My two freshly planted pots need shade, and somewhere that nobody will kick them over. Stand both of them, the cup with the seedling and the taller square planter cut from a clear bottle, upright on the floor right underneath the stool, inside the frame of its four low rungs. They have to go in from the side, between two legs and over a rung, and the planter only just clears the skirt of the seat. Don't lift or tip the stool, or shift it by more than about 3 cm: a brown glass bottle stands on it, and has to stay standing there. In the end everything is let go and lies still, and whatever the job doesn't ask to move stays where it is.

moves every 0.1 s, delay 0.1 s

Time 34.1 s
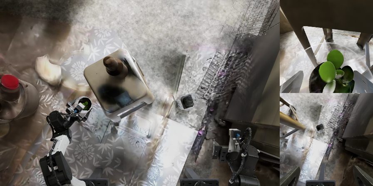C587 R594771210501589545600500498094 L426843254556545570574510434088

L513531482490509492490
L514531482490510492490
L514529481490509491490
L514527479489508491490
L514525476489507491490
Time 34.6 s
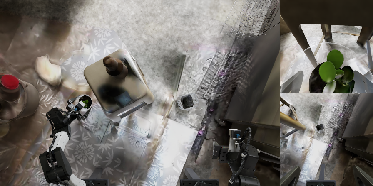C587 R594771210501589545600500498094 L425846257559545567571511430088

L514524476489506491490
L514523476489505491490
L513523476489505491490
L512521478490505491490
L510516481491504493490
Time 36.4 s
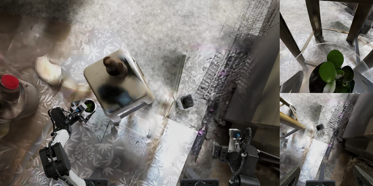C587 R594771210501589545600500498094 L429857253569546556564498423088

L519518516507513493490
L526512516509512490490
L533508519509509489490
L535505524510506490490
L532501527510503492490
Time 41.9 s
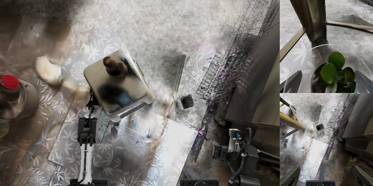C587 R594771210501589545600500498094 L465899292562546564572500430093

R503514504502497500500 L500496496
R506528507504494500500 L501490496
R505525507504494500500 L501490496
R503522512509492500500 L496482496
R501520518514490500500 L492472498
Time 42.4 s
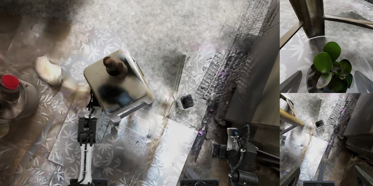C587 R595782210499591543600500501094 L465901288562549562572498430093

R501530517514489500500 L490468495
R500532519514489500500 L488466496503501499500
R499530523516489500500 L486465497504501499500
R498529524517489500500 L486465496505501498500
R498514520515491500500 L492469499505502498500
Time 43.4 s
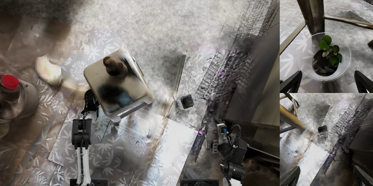C587 R595813215488583554598503517094 L457894280560551562573498432093

R497519522515492500500 L490475487505501497500
R495532520513491501500 L488477481504501497500
R496524516510493501500 L491477488504501497500
R496521519512492501500 L484473490506504497500
R497520522515492501500 L478470488507506497500
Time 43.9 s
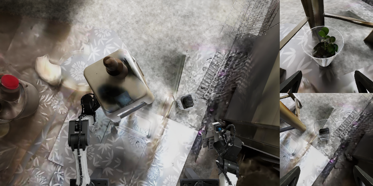C587 R593826219483578561597502524094 L453892273560550563573497432093

R495531521514491502500 L471469482506508497500
R495522516511493502500 L478473486505507497500
R496517519513492501500 L480475483503509498500
R496516522515492501500 L481478476501511499500
R495528520514491501500 L476479468498513499500
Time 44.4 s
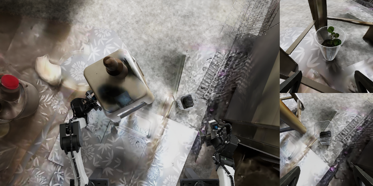C587 R592839223477572565595503530094 L441886268563546562570502428093

R494523514511492501500 L478483472497510499500
R495519517513492501500 L481485472496509498500
R496518521516492501500 L487487469495509498500
R495529520515491502500 L485488465494509498500
R494520514512492501500 L489488471494507497500
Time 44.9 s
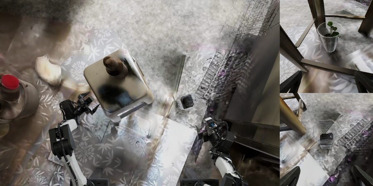C587 R590853226471568567593504536094 L431883262565549558565504424093

R495515516514492501500 L491487475495505496500
R496515520516491501500 L496488476495505495500
R495528519514491502500 L497487476495504495500
R497517518512492501500 L498487480496503495500
R499512523515492501500 L501487484496503494500
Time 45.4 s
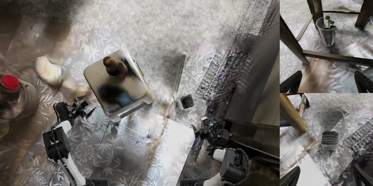C587 R588869228464564568591507542094 L424882257565552555562505422093

R500513525517491501500 L505487487496503494500
R498526521515490502500 L506487489496502493500
R496519513511492502500 L505486491497502493500
R497512512512492502500 L505486492497502494500
R499508512512492502500 L504488492498501495500
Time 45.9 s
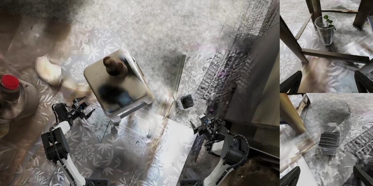C587 R588880233458556571587504548094 L424881255567551554561503421093

R500513510511492502500 L503493493498501496500
R499514505508492502500 L503500493498500497500
R497509504507493502500 L502503496
R497506503507493502500 L501503498
R497506502506494502500 L500502500
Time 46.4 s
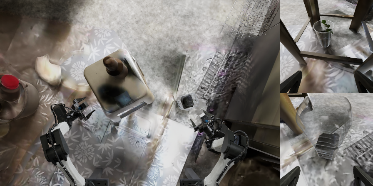C587 R589886237454550573585502553094 L425878254569549553560500420093

R498507500506494502500 L500502500
R498507499505494502500 L500502500
R498507499505494502500 L500502500
R498506499505495502500 L500502500
R497504499504495502500 L500502500
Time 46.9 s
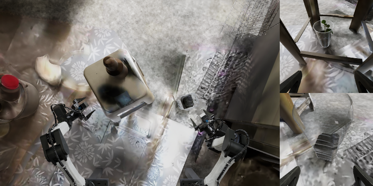C587 R590888237451548573584501555094 L425878254569549553560500420093

R496502498503496502500 L500503499
R496500498503496502500 L500503499
R496501498503497502500 L500503499
R496501498502497502500 L500503499
R497501498502497502500 L500503499
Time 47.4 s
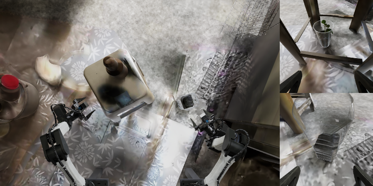C587 R590889237450546573583501556094 L425878254569549553560500420093

R497500498502497501500 L500502499
R498500499 L500502499
L500502499
L500502499
L500502499
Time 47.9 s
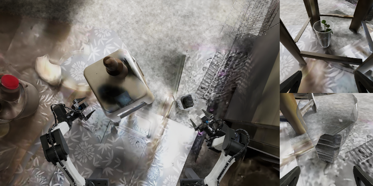C587 R589889237447544573581501558094 L425878254569549553560500420093

L500502499
L500502499
R497501507 L500502499
R493503514500499500500 L500502499
R490503519 L500502499
R487504519 L500502499
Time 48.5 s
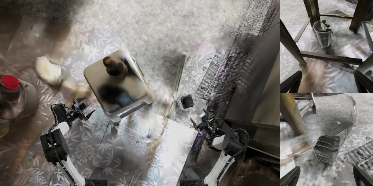C587 R589889240446543573580498560094 L425878254569549553561500420093

R487504516496501501500 L500502499
R490505515496502501500 L500502499
R491505515496504501500 L500502499
R489506515495506502500 L500502499
R487506513495510502500
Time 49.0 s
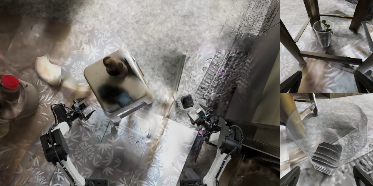C587 R583889247444542572578498562094 L425878253569549553561500420093

R487504512496514501500
R490502512497519501500
R493501511498522501500
R498501506498519501500
R499500506498517502500
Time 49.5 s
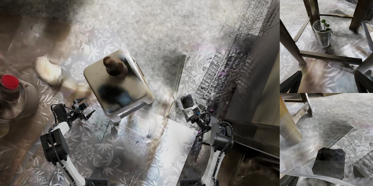C587 R578890251454543578586498551094 L425879253569550552561500420093

R499500506498515502500
R499500506498515502500
R501500506498514502500
R502500507498513502500
R503500506499511501500
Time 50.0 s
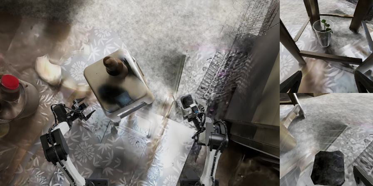C587 R577890253464544583592499540094 L425879253569550553561500420093

R504500505499509501500
R504499504500507501500
R504499503500506501500
R504498503500505500500
R504498503500505500500
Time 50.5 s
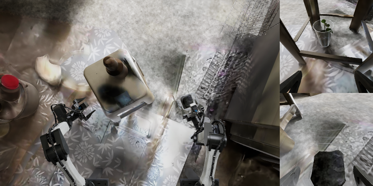C587 R577891254468545583593501536094 L425879253569550553561500420093

R503498503501504500500
R501497502
R501498501
hold
hold
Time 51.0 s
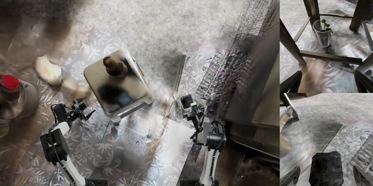C587 R578890255471544585595500532094 L425879253569550553561500420093

hold
R500500499500500500491
R500500499500500500491
R501500500500500500482
R502500500500500500482
R501500500500500500491
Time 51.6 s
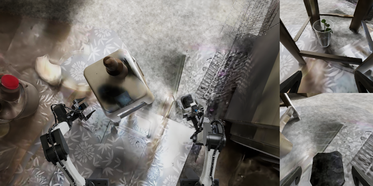C587 R578891255471544585595501532088 L425879253569550553561500420093

R500500500500500500491
R500492500500500500491
R501482501
R501475500
R500466503
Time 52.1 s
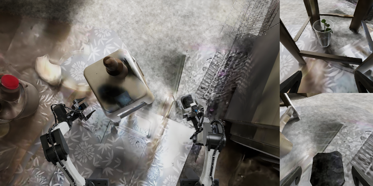C587 R578890254471545585595501532088 L425879253569550552561500420093

R499467508
R499469514505499500490
R500470517507499500490
R500470517508499500490
R500470517508499500490
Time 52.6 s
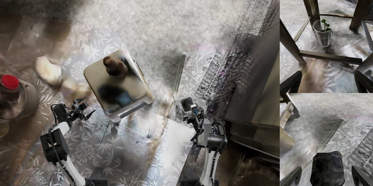C587 R578890250472550582595503531088 L425879253569550552561500420093

R500470517508499500490
R500471517508499500490
R500472518509498500490
R499473517510498500490
R499478514509498500490
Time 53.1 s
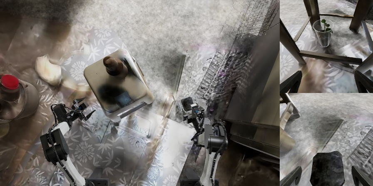C587 R578887252472550582595503531088 L425879253569550552561500420093

R498484510507498500490
R498489507506498500490
R498491506505498500490
R498492505504499500490
R499494505503499500490
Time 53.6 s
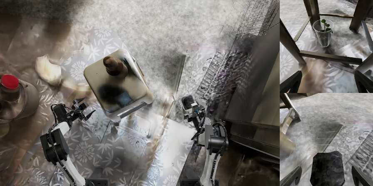C587 R578884253471547583595502532088 L425879253569550552561500420093

R500496504
R500498503
R500498503
R501499503
R501499502
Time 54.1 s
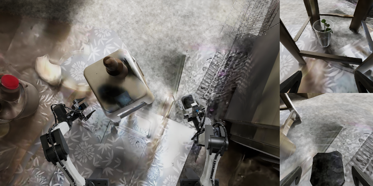C587 R577883254470545584595501532088 L425879253569550552561500420093

hold
hold
hold
R490491495499498499490
R479481491498496499490
R470477484497495499490
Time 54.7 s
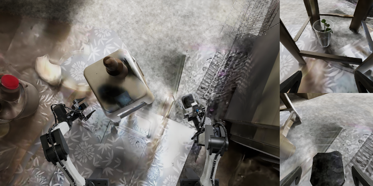C587 R577880255470544585594500533088 L425879253569550552561500420093

R461482477495494499490
R461493472493496499490
R465502468490499498490
R469503468490502498490
R472499471492503498490
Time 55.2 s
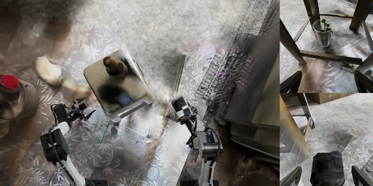C587 R558869248461544581590499544088 L425879253569550552561500420093

R473497474493505498490
R474497475494506498490
R474498475494507498490
R475500474494507498490
R477501474494508498490
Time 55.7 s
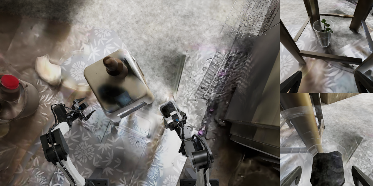C587 R543863241458544579588500547088 L425879253569550552561500420093

R479503474494509498490
R480505474495509498490
R481506474496509498490
R481507474497509498490
R482504478497509497490
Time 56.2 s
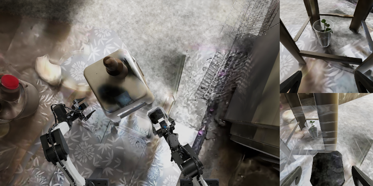C587 R526859232454543578587502550088 L425879253569550552561500420093

R482500482498509497490
R484498487499508497490
R495501494499509496490
R497502500499509496490
R498501504500509496490
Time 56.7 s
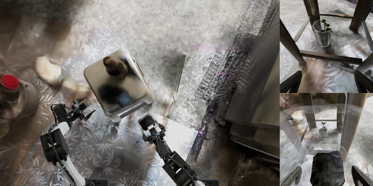C587 R512856224451543576585503552088 L425879253569550552561500420093

R496499504501508496490
R494498503501507497490
R496499503501507497490
R499500505501507497490
R502502507501508497490
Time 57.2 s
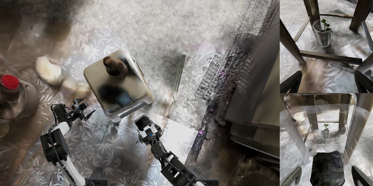C587 R507854223451542577585503553088 L425879253569550552561500420093

R503503508501508497490
R502502508501507497490
R500502508501507497490
R502504506500507497490
R504505505500507496490
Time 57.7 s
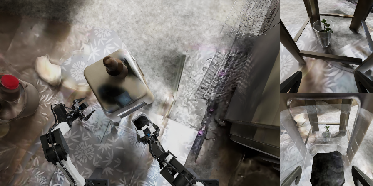C587 R504853225451540577585503553088 L425879253569550552561500420093

R507506505500507496490
R509506505500507496490
R508505506500507497490
R508505506500507497490
R508504505500507497490
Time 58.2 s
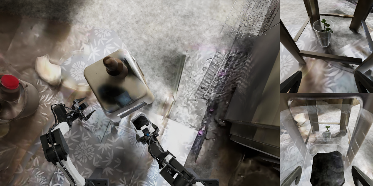C587 R504853225452541578586502552088 L425879253569550552561500420093

R507504504501506497490
R506504502500504498490
R504503501
R502503500
R501503500
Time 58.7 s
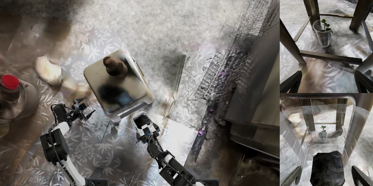C587 R506854226457541580588500547088 L425879253569550552561500421093

R500503499
R500502499
R500502499
R500502499
R500502499
R500502499
R500502499
R500502499
R500502499
R500502499
R489505507502499501490
R479507514504499502490
R473513521504499502490
R475515522503499501490
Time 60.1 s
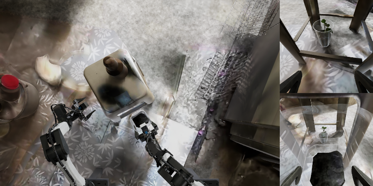C587 R502855229456540581588501547088 L425879253569550552561500421093

R482512521
R488510519
R492508518
R493507518501499498490
R494507519502499498490
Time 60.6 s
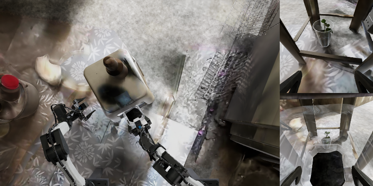C587 R493858236455536582588502547088 L425879253569550552561500421093

R494506520503499498490
R494505519504499499490
R492503518505498500490
R493503517506498500490
R493502515508498501490
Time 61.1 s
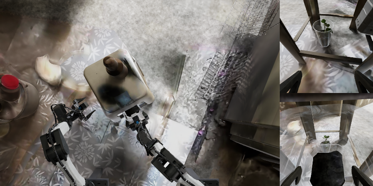C587 R489859244456533583589502546088 L425879253569550552561500421093

R494502513509498502490
R495500512510498504490
R495501512511498505490
R495503513511498506490
R493507516509498505490
